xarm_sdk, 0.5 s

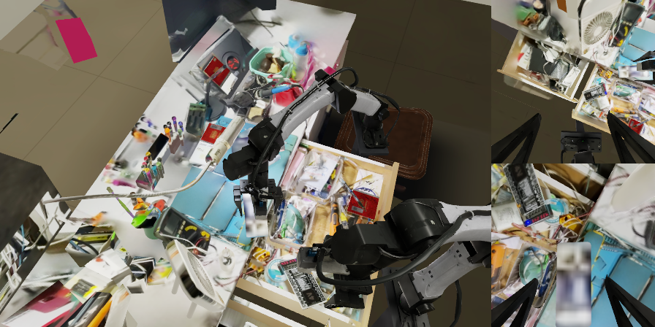R 398 52 55, -1 43 -90, 100 7 2, 92. L 270 358 313, 47 1 -88, 2 -100 0, 92. Camera 428 667 1140, 1 -59 -81, -100 -1 0
right.set_servo_cartesian([398.1, 52.2, 54.7, 178.5, -25.2, 94.4])
right.set_gripper_position(850)
left.set_servo_cartesian([270.2, 358.2, 313.1, -179.9, -28.1, 1.3])
left.set_gripper_position(850)

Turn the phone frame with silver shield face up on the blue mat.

right.set_servo_cartesian([398.3, 58.9, 34.8, 180.2, -25.9, 93.1])
